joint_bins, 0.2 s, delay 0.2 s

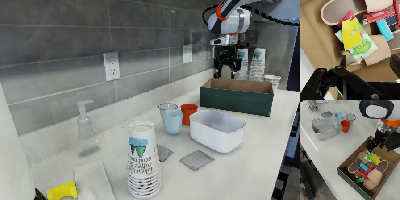R joints -18 37 -17 -84 10 120 -126, 602 -384 156, -1 -3 -100, -100 4 1, 70. Camera 84 534 373, 75 -58 -32, -62 -79 -4

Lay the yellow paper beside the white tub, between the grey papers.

129 128 128 128 127 128 129 210
